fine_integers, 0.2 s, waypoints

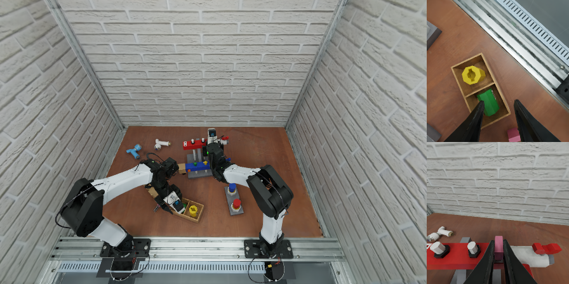R 459 -56 195, 97 14 -18, 14 -99 0, 12. L 146 100 87, -35 -36 -87, -71 71 0, 46. Camera -140 -73 889, 64 1 -77, 1 -100 0
45902,-5557,19507,-23413,-1611,-19459,1183,14582,10020,8749,10136,-24450,2758,4624

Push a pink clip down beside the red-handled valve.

45913,-5557,19477,-23416,-1606,-19461,932,14582,10033,8723,10138,-24456,2755,4740
